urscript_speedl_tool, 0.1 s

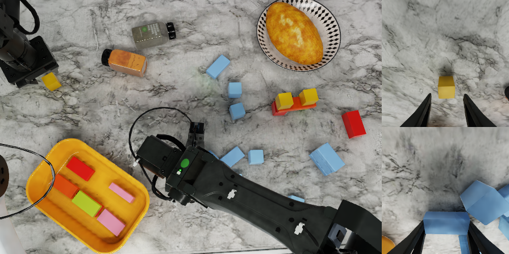R 2 734 71, 1 100 9, 100 0 -9, 58. L -342 697 309, 1 100 6, 85 -4 52, 49. Camera 749, 0 97 25, 100 0 0

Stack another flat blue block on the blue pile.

speedl(in_tool([0.035, 0.054, -0.192, 0.06, 0.03, 0.00]), a=5) # right
rq_move(208) # right
speedl(in_tool([0.000, 0.000, 0.000, 0.00, 0.00, 0.00]), a=5) # left
rq_move(120) # left
